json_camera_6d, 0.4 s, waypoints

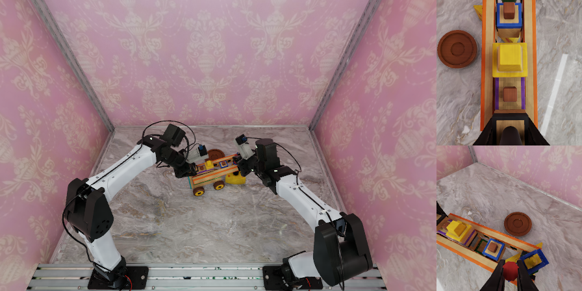R 73 50 836, -55 -17 82, 77 -50 41, 14. L -102 102 847, 48 43 76, 32 72 -61, 31. Camera 872, -1 -64 -77
{"right": {"position": [0.073, 0.050, 0.836], "rotation": [-0.340, -0.851, -0.400, 0.766, -0.497, 0.407], "gripper": 0.014}, "left": {"position": [-0.102, 0.102, 0.847], "rotation": [0.819, -0.535, -0.208, 0.319, 0.724, -0.612], "gripper": 0.031}}

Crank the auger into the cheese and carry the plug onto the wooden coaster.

{"right": {"position": [0.072, 0.048, 0.833], "rotation": [-0.338, -0.848, -0.408, 0.759, -0.502, 0.414], "gripper": 0.000}, "left": {"position": [-0.105, 0.106, 0.849], "rotation": [0.825, -0.530, -0.198, 0.315, 0.721, -0.617], "gripper": 0.025}}
